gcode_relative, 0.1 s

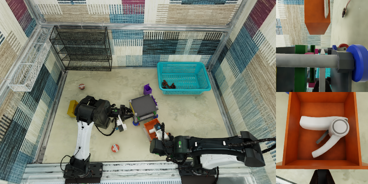R 119 -111 102, 53 14 -84, 39 -91 9, 11. L 300 30 78, -8 -100 0, -1 0 -100, 6. Camera -168 33 982, 57 -3 -82, -2 -100 1

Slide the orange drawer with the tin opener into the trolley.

T1 G91 G1 X0.0 Y0.8 Z-0.1 A-0.1 B0.2 C0.0 S0.0
T2 G91 G1 X0.0 Y0.0 Z0.0 A0.0 B0.0 C0.0 S0.0
